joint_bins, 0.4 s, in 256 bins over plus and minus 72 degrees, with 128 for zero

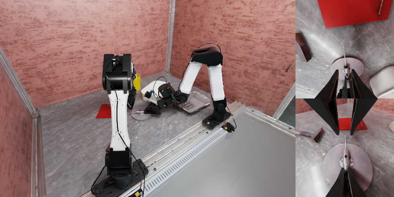R joints 42 110 32 46 -11 -5, 288 4 23, 49 70 -53, 82 -57 0, 11. L joints -32 120 96 -64 2 -82, 338 80 66, 0 -4 -100, 76 -64 2, 32. Camera -270 375 561, 69 -47 -55, -57 -82 0

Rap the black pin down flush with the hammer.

128 128 128 128 128 128 0 135 100 87 155 134 194 102
